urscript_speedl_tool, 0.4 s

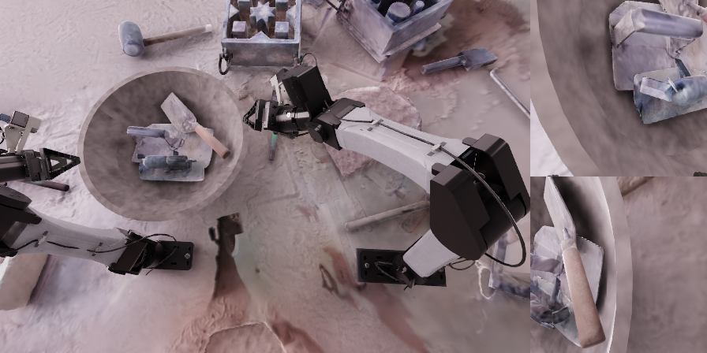R -28 614 313, -69 68 27, 72 68 11, 79. L -484 602 210, 54 75 39, 84 -52 -15, 70. Camera 762, -2 96 27, 100 2 0

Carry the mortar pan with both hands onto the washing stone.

speedl(in_tool([0.000, 0.000, 0.000, 0.00, 0.00, 0.00]), a=5) # right
rq_move(34) # right
speedl(in_tool([0.002, -0.040, -0.015, -0.01, 0.13, -0.37]), a=5) # left
rq_move(43) # left
